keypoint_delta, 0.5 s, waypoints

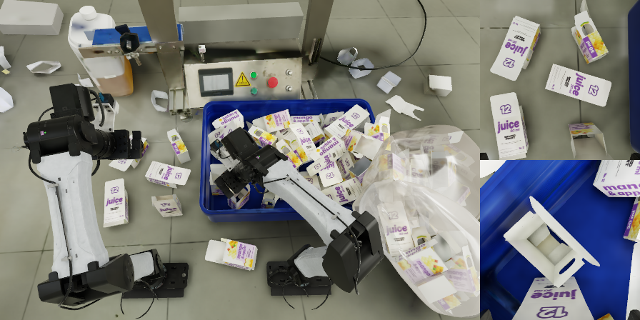R -5 715 346, -28 91 29, 70 -2 72, 95. L -289 566 354, 0 88 47, 100 -3 4, 95. Camera 875, 2 87 49, 100 -2 0

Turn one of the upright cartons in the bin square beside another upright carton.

R505517495495496494492501497
